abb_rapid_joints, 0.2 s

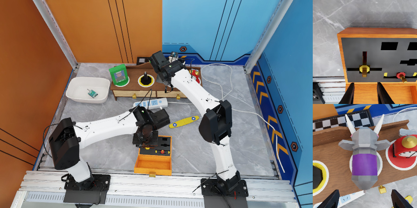R joints 36 125 125 -63 30 43, 465 -64 207, 61 -16 -77, -25 -97 1, 74. L joints -60 97 76 -69 1 -58, 150 41 111, -2 0 -100, -3 -100 1, 34. Camera -134 -26 905, 54 4 -84, 4 -100 -2
T_ROB_R: MoveAbsJ [36.0,124.9,125.2,-62.8,29.8,43.3], vmax, fine, tool0;
T_ROB_R: g_MoveTo 74.2;
T_ROB_L: MoveAbsJ [-60.3,96.9,76.2,-68.6,1.1,-57.9], vmax, fine, tool0;
T_ROB_L: g_MoveTo 33.9;

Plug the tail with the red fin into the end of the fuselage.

T_ROB_R: MoveAbsJ [35.9,125.0,125.6,-63.0,29.9,43.2], vmax, fine, tool0;
T_ROB_R: g_MoveTo 74.0;
T_ROB_L: MoveAbsJ [-60.3,97.2,76.0,-68.5,0.2,-58.2], vmax, fine, tool0;
T_ROB_L: g_MoveTo 33.6;
